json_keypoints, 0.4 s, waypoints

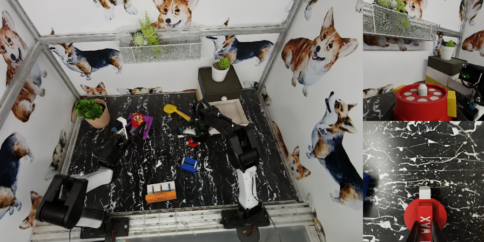R 380 -119 41, -2 26 -97, 100 0 -2, 16. L 379 140 247, 81 -56 19, -58 -80 11, 56. Camera -110 -26 954, 56 -3 -83, -6 -100 -1
{"right": {"points": [382.8, -149.3, 157.3, 362.6, -118.6, 41.7, 398.2, -118.7, 40.9]}, "left": {"points": [282.4, 206.8, 224.0, 357.1, 109.2, 251.3, 401.4, 170.3, 242.7]}}

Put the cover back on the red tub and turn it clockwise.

{"right": {"points": [379.6, -150.0, 188.6, 358.8, -127.4, 72.2, 377.5, -120.3, 71.9]}, "left": {"points": [282.0, 206.1, 224.2, 360.8, 114.0, 250.7, 397.2, 164.4, 243.6]}}
